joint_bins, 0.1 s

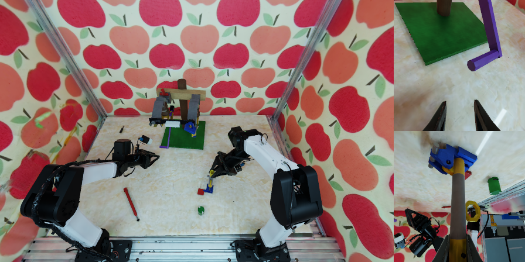R joints 14 99 75 -72 -44 83, 256 -124 143, -22 66 -72, -95 -30 1, 19. L joints -7 100 44 12 33 9, 390 164 67, 54 -61 -58, -60 -76 25, 36. Camera -59 -56 798, 65 0 -76, 0 -100 0

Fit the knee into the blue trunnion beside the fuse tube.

128 128 128 128 128 128 0 131 130 131 128 126 129 96
